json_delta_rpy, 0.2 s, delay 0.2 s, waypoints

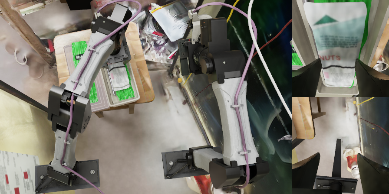R 303 -217 240, 45 4 -89, 9 -100 0, 66. L 373 28 93, 10 3 -99, 17 -98 -1, 55. Camera 58 0 1028, 19 -7 -98, -10 -99 5

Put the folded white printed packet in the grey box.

{"right": {"position": {"x": 0.0, "y": 0.3, "z": 0.4}, "rotation": {"roll": -0.2, "pitch": 0.4, "yaw": -0.4}}, "left": {"position": {"x": -3.1, "y": -3.6, "z": 1.5}, "rotation": {"roll": 0.1, "pitch": -0.7, "yaw": 0.1}, "grip": 0.16}}
